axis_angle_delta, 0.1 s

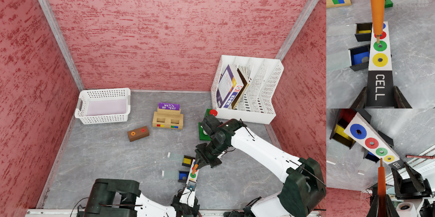R 179 -88 143, -23 44 -87, -87 -50 -2, 12. L 97 -56 46, 77 -29 -57, -35 -94 1, 38. Camera -128 71 884, 64 -2 -77, 0 -100 2

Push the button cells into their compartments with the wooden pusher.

right gripper: 0.0
left position: 0.1 0.2 -0.1; rotation: 0.86 -0.24 0.45 0.4; gripper: 0.0
